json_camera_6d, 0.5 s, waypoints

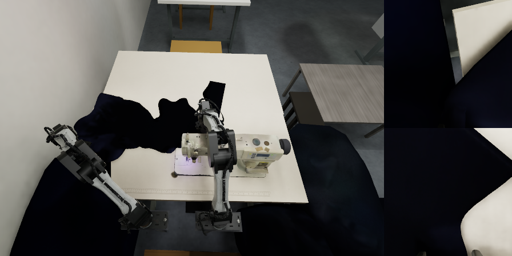R 59 37 1070, -8 39 92, 38 86 -33, 36. L -552 155 994, -1 53 85, 20 -83 52, 9. Camera 953, 2 -52 -85
{"right": {"position": [0.059, 0.037, 1.070], "rotation": [0.922, -0.319, 0.219, 0.378, 0.865, -0.331], "gripper": 0.036}, "left": {"position": [-0.552, 0.155, 0.994], "rotation": [-0.980, -0.174, 0.095, 0.198, -0.831, 0.520], "gripper": 0.009}}

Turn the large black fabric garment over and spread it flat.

{"right": {"position": [0.053, 0.035, 1.064], "rotation": [0.920, -0.320, 0.226, 0.385, 0.847, -0.366], "gripper": 0.057}, "left": {"position": [-0.550, 0.156, 0.994], "rotation": [-0.981, -0.167, 0.096, 0.192, -0.834, 0.517], "gripper": 0.000}}
